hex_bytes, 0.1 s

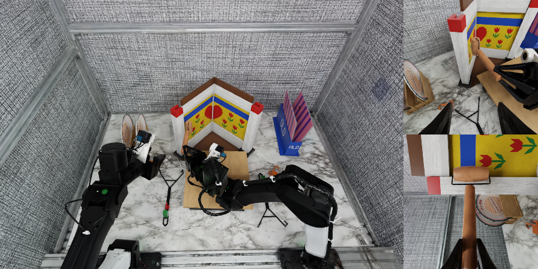R -60 659 488, -54 1 84, 1 100 0, 18. L -158 607 433, 43 42 80, 88 1 -48, 56. Camera 873, 0 76 65, 100 0 0

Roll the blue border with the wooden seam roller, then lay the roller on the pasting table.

80A806820800800800F5E800800800800800800694
